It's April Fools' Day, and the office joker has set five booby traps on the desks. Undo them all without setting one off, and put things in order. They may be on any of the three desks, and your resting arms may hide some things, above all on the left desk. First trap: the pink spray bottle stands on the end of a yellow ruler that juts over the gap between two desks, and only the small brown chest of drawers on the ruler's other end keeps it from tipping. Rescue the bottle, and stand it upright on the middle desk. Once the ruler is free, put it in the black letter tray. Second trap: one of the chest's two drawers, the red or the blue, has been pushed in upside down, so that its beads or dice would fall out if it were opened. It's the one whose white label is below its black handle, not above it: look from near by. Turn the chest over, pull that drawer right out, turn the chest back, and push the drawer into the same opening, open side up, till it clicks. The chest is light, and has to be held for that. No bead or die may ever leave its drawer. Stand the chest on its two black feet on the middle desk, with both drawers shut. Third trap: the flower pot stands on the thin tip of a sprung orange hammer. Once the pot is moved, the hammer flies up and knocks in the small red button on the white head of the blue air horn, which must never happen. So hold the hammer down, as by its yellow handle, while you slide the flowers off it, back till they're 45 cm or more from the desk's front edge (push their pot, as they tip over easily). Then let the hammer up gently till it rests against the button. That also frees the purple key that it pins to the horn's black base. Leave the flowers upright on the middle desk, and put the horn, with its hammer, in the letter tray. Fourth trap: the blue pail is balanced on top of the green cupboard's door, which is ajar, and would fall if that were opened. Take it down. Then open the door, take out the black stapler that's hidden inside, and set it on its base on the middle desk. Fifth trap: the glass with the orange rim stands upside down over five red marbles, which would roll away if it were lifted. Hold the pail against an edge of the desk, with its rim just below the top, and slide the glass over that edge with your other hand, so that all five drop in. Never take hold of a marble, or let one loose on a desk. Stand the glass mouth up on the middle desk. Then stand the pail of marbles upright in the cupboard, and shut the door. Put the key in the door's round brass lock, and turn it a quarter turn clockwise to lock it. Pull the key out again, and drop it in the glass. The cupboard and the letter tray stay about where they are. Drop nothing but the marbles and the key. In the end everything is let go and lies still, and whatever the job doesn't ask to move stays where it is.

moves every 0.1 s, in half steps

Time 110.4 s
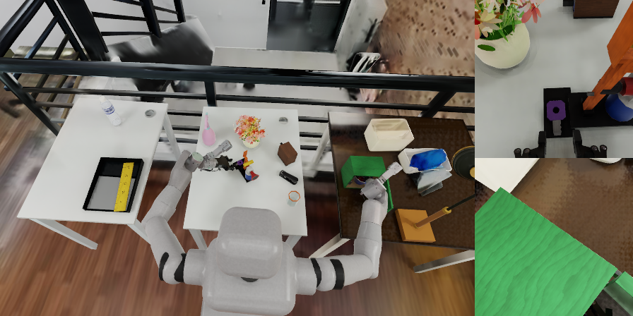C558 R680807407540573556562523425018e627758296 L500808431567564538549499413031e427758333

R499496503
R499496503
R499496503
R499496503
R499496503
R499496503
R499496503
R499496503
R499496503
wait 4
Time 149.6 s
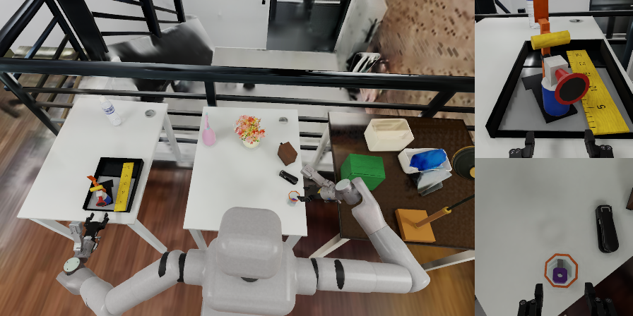C558 R584783376455582535561500579049e645727281 L341809357498526597600500502059e402753262

hold
hold
hold
hold
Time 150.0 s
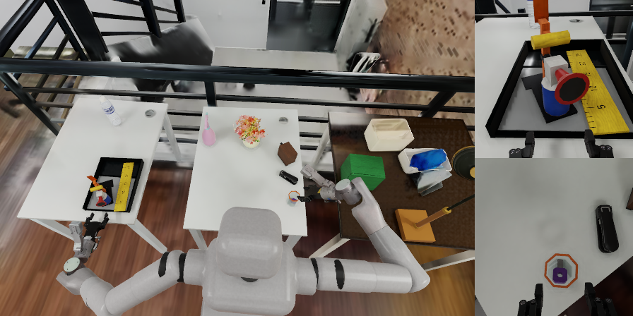C558 R584783376455582535561500579049e645727281 L341809357498526597600500502059e402753262

done
